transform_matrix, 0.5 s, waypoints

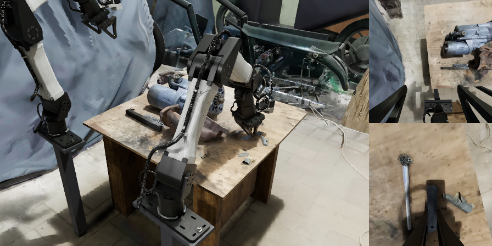R 473 -216 17, 31 -9 -95, -27 -96 0, 17. L 275 323 318, 47 1 -89, -2 -100 -2, 94. Camera -405 -691 602, 64 59 -49, 67 -74 0
right matrix: 0.912 -0.267 0.311 0.473 -0.253 -0.964 -0.086 -0.216 0.323 -0.001 -0.946 0.017; gripper: 0.017
left matrix: 0.885 -0.019 0.466 0.275 -0.025 -1.000 0.006 0.323 0.465 -0.017 -0.885 0.318; gripper: 0.094

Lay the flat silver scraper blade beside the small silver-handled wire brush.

right matrix: 0.911 -0.267 0.314 0.473 -0.253 -0.964 -0.087 -0.217 0.325 0.000 -0.946 0.025; gripper: 0.032
left matrix: 0.885 -0.019 0.466 0.275 -0.025 -1.000 0.005 0.323 0.465 -0.016 -0.885 0.318
